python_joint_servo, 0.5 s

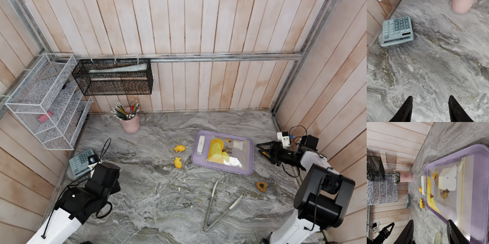R joints -31 107 69 -31 -65 11, 401 -368 131, 59 71 -39, -11 -41 -91, 43. L joints -26 56 49 -52 -29 -39, 251 274 181, 62 24 -74, 36 -93 0, 48. Camera -61 -26 894, 64 0 -77, -2 -100 -2
right.servo_j([-0.542, 1.874, 1.198, -0.542, -1.137, 0.193])
right.gripper.move(0.043)
left.servo_j([-0.457, 0.972, 0.857, -0.905, -0.513, -0.684])
left.gripper.move(0.048)

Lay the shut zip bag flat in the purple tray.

right.servo_j([-0.545, 1.853, 1.205, -0.606, -1.142, 0.171])
right.gripper.move(0.044)
